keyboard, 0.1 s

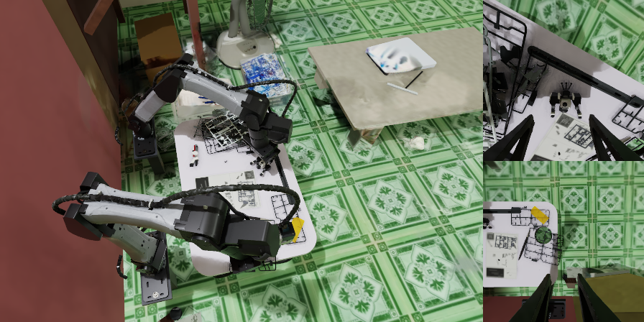R 36 729 207, 39 92 9, 23 -1 -97, 39. L 74 890 591, 14 98 10, 64 -1 -77, 78. Camera 1223, 0 85 53, 100 0 0

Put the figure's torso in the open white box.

L> d1 f2 s1
